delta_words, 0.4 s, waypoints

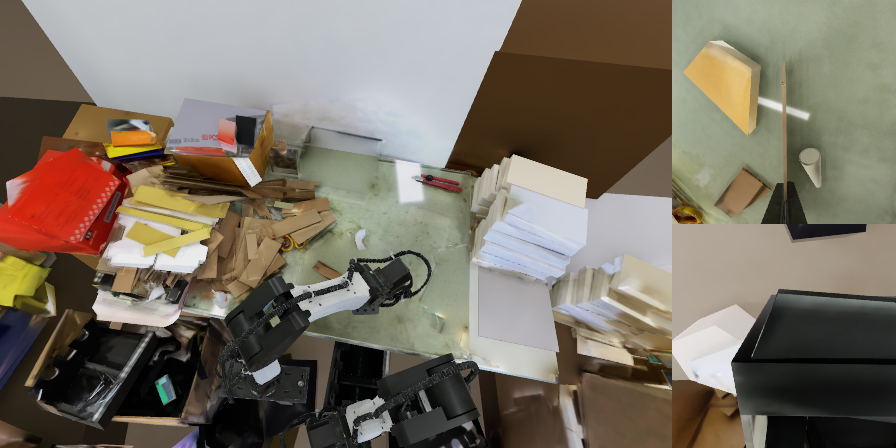R 56 1056 7, 3 100 -2, 12 1 99, 17. L 80 934 317, -1 94 33, 3 33 -94, 1. Camera 979, 1 87 49, 100 -1 0

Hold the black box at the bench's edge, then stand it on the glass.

R left 1 up 5 away 3 tipaway 1 tipleft 1 close 17 L left 5 down 3 near 2 tipleft 1 close 1
